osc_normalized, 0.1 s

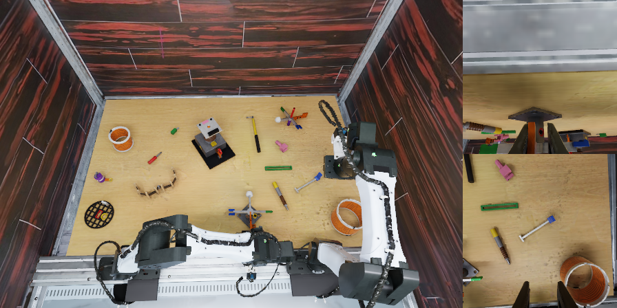R 239 -340 228, 37 -3 -93, -7 -100 0, 26. L 89 -89 40, 48 1 -88, 3 100 2, 20. Camera -108 -8 936, 50 -3 -86, -3 -100 1

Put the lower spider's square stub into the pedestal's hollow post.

[0.000, 0.000, 0.000, 0.000, 0.000, 0.000, 0.44, -0.022, 0.002, 0.038, 0.000, 0.000, 0.000, 0.55]
